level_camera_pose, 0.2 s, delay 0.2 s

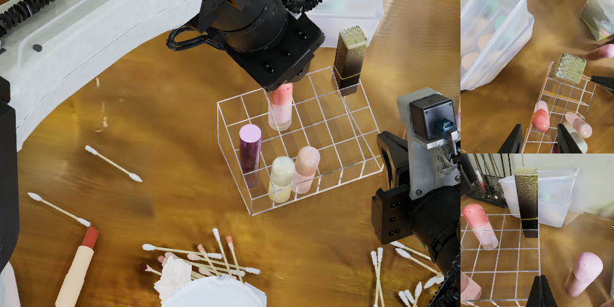R 153 719 445, -34 26 90, 93 -1 36, 1. L 51 641 491, 34 90 28, 63 1 -78, 36. Camera 765, 0 86 52, 100 0 0
R538680361466526590593499536001 L513660373534590528563501422036

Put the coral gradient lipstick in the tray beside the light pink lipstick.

R538680361466528590593500536000 L513669373530592523563499422036
